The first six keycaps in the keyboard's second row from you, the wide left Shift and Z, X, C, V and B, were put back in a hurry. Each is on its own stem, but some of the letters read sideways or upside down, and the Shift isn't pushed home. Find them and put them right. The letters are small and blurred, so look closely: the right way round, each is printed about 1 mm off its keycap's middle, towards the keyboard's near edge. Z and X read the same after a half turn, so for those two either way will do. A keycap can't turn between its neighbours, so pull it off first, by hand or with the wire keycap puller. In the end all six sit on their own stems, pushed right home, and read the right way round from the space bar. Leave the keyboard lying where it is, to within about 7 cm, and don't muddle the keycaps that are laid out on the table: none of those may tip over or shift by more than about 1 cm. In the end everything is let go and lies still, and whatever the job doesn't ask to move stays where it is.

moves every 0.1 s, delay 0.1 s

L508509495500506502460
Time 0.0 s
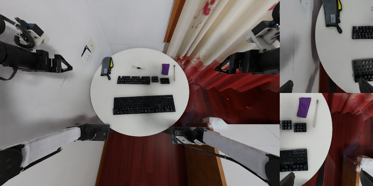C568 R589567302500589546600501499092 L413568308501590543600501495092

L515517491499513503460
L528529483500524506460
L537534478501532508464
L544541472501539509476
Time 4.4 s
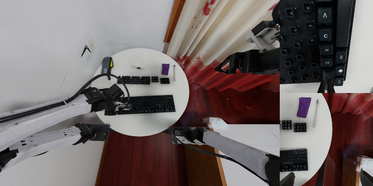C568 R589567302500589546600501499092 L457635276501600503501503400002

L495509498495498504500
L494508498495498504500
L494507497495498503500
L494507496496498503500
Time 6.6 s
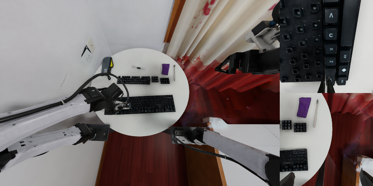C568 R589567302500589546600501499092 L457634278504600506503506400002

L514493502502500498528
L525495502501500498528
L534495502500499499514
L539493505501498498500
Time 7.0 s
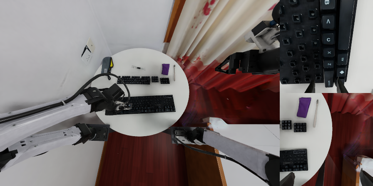C568 R589567302500589546600501499092 L460635277503600504501504400029

L532491506502497497500
L528492506502497497500
L527492505502498496500
L527492505502498497500
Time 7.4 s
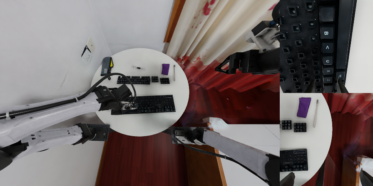C568 R589567302500589546600501499092 L467635277502600503502503400029

L525492505502499496500
L522492504502499496500
L516495503502499497500
L513497502501499498500
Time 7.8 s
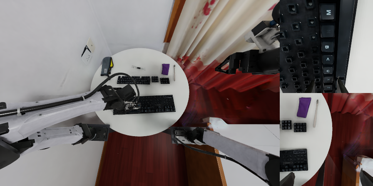C568 R589567302500589546600501499092 L471635277501600503502503400029

L512498503
L512498503501499499500
L512498503
L512497503501500498500
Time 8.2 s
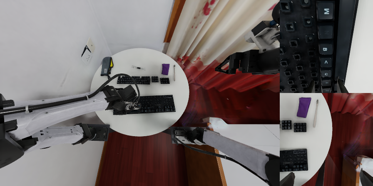C568 R589567302500589546600501499092 L470637276499600501503501400029

L511496504
L512495504502500497500
L512494504502500497500
L512494504502500497500
L512494504502500497500
L512494504502500497500
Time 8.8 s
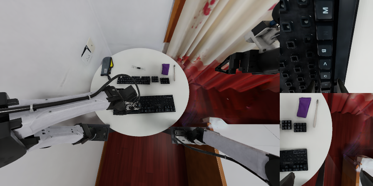C568 R589567302500589546600501499092 L471637277498600500503500400029

L510495503502500498500
L507497502
L503498501
L501499501
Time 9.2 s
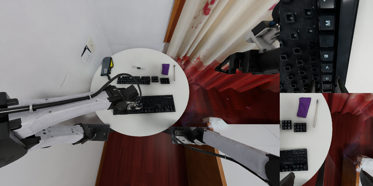C568 R589567302500589546600501499092 L473636277500600501503501400029

hold
hold
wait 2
L499501500500500500488
L499503500500500501488
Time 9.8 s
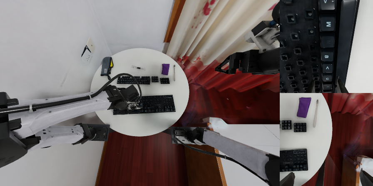C568 R589567302500589546600501499092 L473636277500600502503502400027

L498504500500500502493
L497505499
L497505499499500502500
L497506499
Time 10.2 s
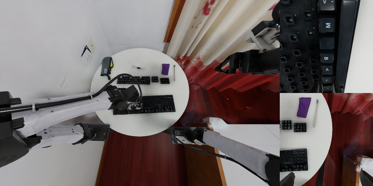C568 R589567302500589546600501499092 L473637277500600501503501400018

L497505498
L497504499
L496504499
L496504499
L496504499
L496504499
L496504499
L496503499
L496503498
L497503499
L497502499
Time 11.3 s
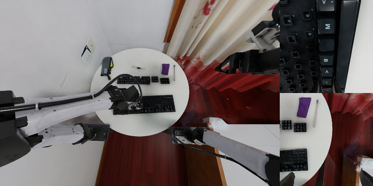C568 R589567302500589546600501499092 L473638277499600501503501400018

L497502499
L497501499
L498500499
L498500500
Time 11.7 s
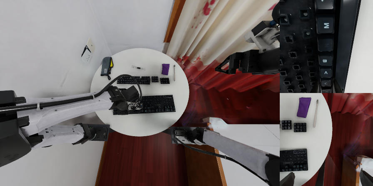C568 R589567302500589546600501499092 L473638277499600500503500400018

hold
L498500500500500501493
L499500499500501501493
L499500500500501501495
L499500500500500501495
L499500500500500501495
L499500501500500501505
hold
L502494503502500498500
L505487504504500496500
L506482505505500494500
L507477507507500492500
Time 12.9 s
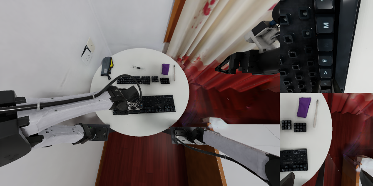C568 R589567302500589545600501499092 L473638277499600500503500400016

L508477507507500492500
L507481505505500493500
L507488490502493493500
L509491478500485492500
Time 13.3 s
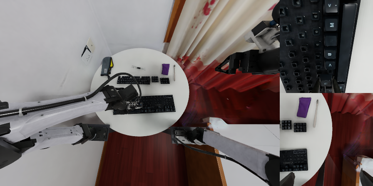C568 R589567302500589545600501499092 L473634278503600506504506400016

L510494468499479491500
L512495466498474490500
L512496467497472490500
L512495470496473491500
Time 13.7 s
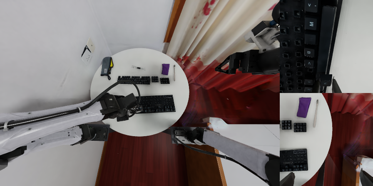C568 R589567302500589545600501499092 L474634268505600506519505402016

L510495476496477491500
L507500485496477495500
L504504490495477497500
L503505493495480499500
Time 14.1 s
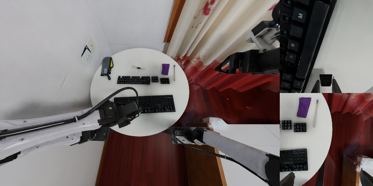C568 R589567302500589545600501499092 L475635262506600506543503410016

L502507493495482500500
L502507493495484500500
L502507494496484500500
L502505494496486500500
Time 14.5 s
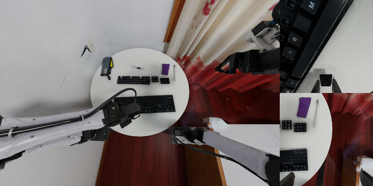C568 R589567302500589545600501499092 L474638262502600504557502418016

L502505494496483500500
L502505494496479500500
L503503494497483499500
L504500495497489498500
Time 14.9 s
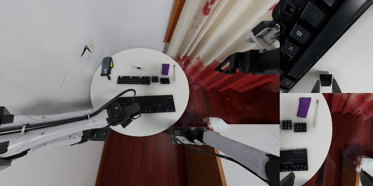C568 R589567302500589545600501499092 L473640261498600503568503427016

L505499495498494497500
L505499495498497497500
L505499496498498497500
L505499495498499497500
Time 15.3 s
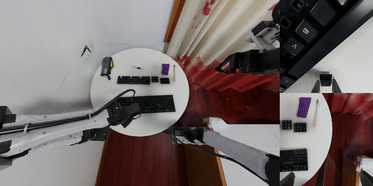C568 R589567302500589545600501499092 L473640261498600502573503431016

L505499496498499497500
L503499496
L502498498
L502498499
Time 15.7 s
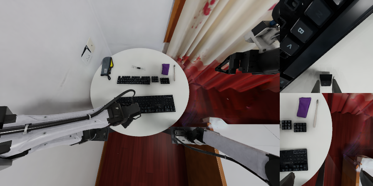C568 R589567302500589545600501499092 L474640260499600501573501432016

L502498500
L502498501
L501498501
L501498501
L501498501
hold
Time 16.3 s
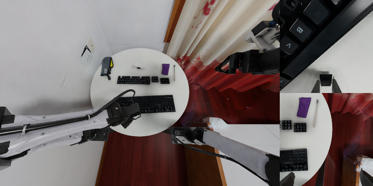C568 R589567302500589545600501499092 L474640260500600501573500432015

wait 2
L499502500500500501500
L499503500499500502500
L499503499
L499504499
L498504500499500502524
L498505499499500503524
L498505499499523503513
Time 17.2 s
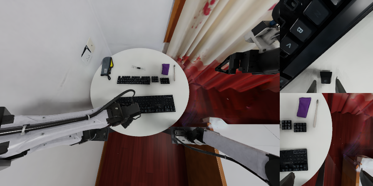C568 R589567302500589545600501499092 L474640260500600501573500432031

L498505500499545503500
L498504500499564503500
L498504499500574503500
L498504499500578503500
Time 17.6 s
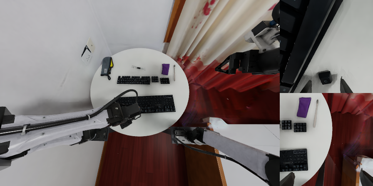C568 R589567302500589545600501499092 L474640260500600501542501409038

L498504499500581503500
L497504500500582503500
L497504500500582503500
L497504500500560503500
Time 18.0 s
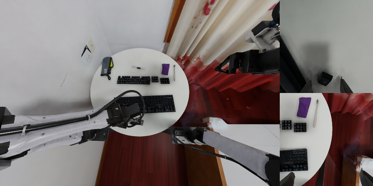C568 R589567302500589545600501499092 L474640260500600501468501405038

L497504500500537503500
L497504500500519503500
L496504500499510503500
L496504500499506502500
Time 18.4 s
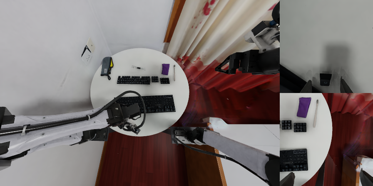C568 R589567302500589545600501499092 L474640260501600501435501424038

L497504500499504502500
L496504500499502502500
L497504500
L498502500
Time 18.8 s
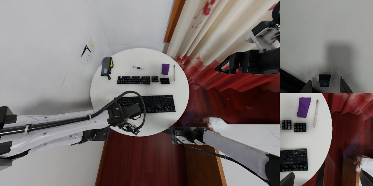C568 R589567302500589545600501499092 L474640260500600500431500427038

L498502500
hold
hold
hold
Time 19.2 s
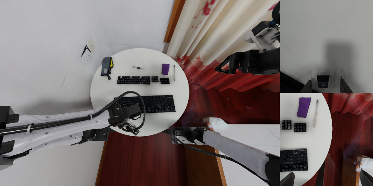C568 R589567302500589545600501499092 L474641260499600500431499427038

hold
L500500500500499500472
L500500500500499500472
L500500500500499500486
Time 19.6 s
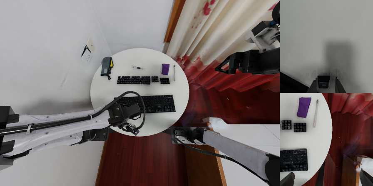C568 R589567302500589545600501499092 L474641260499600500431499427020

L500500500500500500494
L500500500500500500494
L500500500500500500494
L500500500500500500504
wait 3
L503494501501500497500
L506488502503500495500
L507485503503496493500
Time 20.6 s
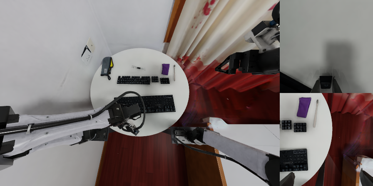C568 R589567302500589545600501499092 L474641260499600500431499427016

L509482503504492491500
L508482503503489491500
L507482503503487492500
L507482503502483491500
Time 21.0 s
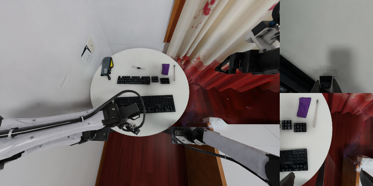C568 R589567302500589545600501499092 L476637260506600503436506423016

L507482503501479491500
L503486513500476494500
L499490524499474498500
L498492532498474500500
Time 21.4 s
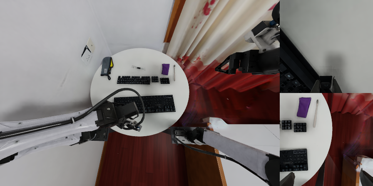C568 R589567302500589545600501499092 L476634264510599505456509410016

L501492532498476500500
L504492525499483499500
L504492521500486499500
L504492519500487499500
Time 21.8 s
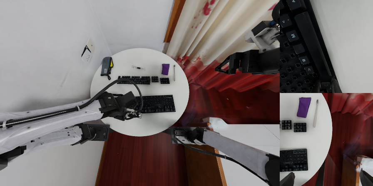C568 R589567302500589545600501499092 L474634271507600505475507404016

L504492519500488499500
L504492517500489499500
L504493515501491499500
L505493511501494499500
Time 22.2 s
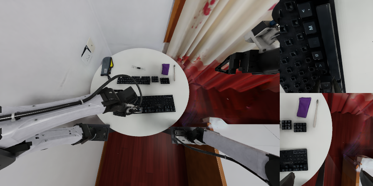C568 R589567302500589545600501499092 L474634276505600504486505401016

L504495508500489500500
L504498506499483500500
L504497506500484500500
L504497506500489500500
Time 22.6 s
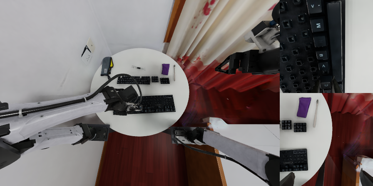C568 R589567302500589545600501499092 L473635276503600503495503400016

L504497506500494500500
L504496506501496499500
L504494506501497499500
L505493505
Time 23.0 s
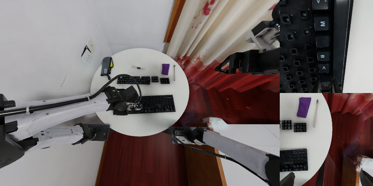C568 R589567302500589545600501499092 L473636276501600502502502400016

L505493506
L505493506
L505493506
L504495505
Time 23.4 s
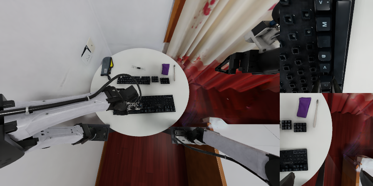C568 R589567302500589545600501499092 L473636277502600502503502400016

L503497503
L501498501
hold
hold
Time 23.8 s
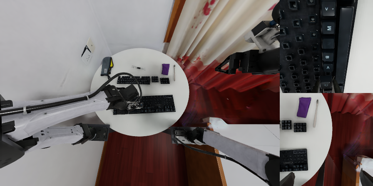C568 R589567302500589545600501499092 L474635277503600503503503400016

hold
L500501500
L499503500500500501500
L498505499499500502500
L497506498499500503500
L497506498
L498505498499501502500
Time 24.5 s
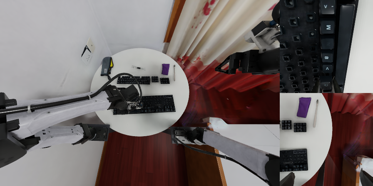C568 R589567302500589545600501499092 L474636277501600502504502400016

L497506498498501503500
L497507498498501503500
L499506499
L500505499499501502500
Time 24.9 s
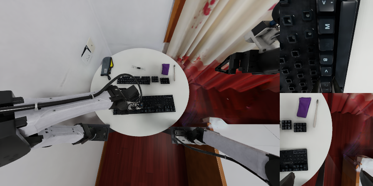C568 R589567302500589545600501499092 L473637277499600500504500400016

L499504499
L499504499
L499503499
L499503499
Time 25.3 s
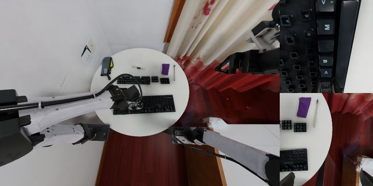C568 R589567302500589545600501499092 L474638277498600499504499400016

L499502499
L499502499
L499502499
L499502499
L498501499
L498501499
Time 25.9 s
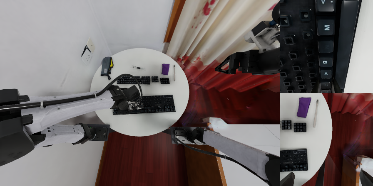C568 R589567302500589545600501499092 L474638277498600499504499400016

hold
L498501499
L498501499
hold
L498501499
L498501499
L498501500
L498501500
L498501500
L498501499
L498501499
L498501499
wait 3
L500500501500500500514
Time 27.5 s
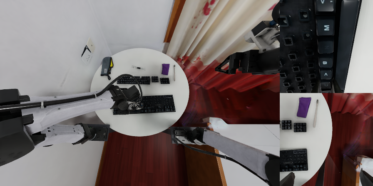C568 R589567302500589545600501499092 L474638277498600499504499400016

hold
L500500499500500500496
L500500495497500499490
L500500497498500499495
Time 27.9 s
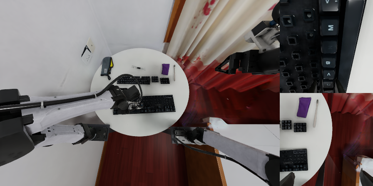C568 R589567302500589545600501499092 L473638277497600500503500400018

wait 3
L502494500501500497500
L504488502503500495500
L506482503504500493500
L509478505505500492500
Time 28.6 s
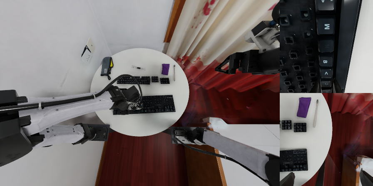C568 R589567302500589545600501499092 L473638277498600501503501400018

L509482505504500493500
L508487505503499494500
L514491504502499495511
L518492503501499496511
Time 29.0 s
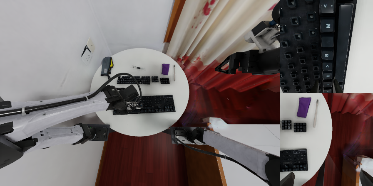C568 R589567302500589545600501499092 L474635277502600503503503400021

L521493503501499496506
L523493504501499496500
L520496502500499497500
L516498502500499498500
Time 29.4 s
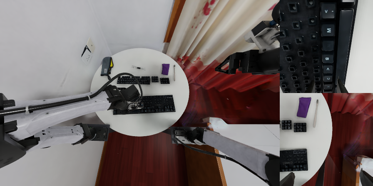C568 R589567302500589545600501499092 L475635277501600503503503400029

L514498502
L514498502500499498500
L514498502500499498500
L514499502500499498500
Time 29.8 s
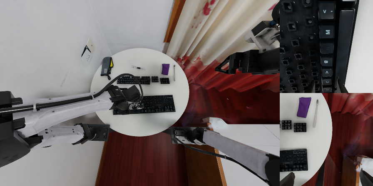C568 R589567302500589545600501499092 L475636277499600501503501400029

L514497502
L515495503500499497500
L514495503500499497500
L515495503501499497500
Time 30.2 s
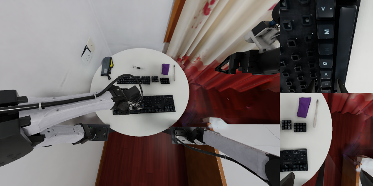C568 R589567302500589545600501499092 L475637277498600500504500400029

L515495503501499496500
L515495503501499496500
L512495502501499497500
L509496502
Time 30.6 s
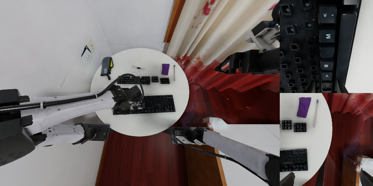C568 R589567302500589545600501499092 L476637277499600501504501400029

L505498501
L503499500
hold
hold
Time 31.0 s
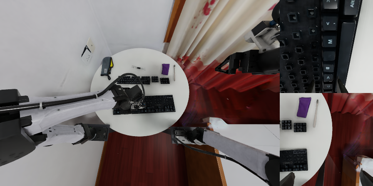C568 R589567302500589545600501499092 L478636277500600502505502400029

hold
hold
L500502500500500500490
L499503500500500501490
L498504499500500502494
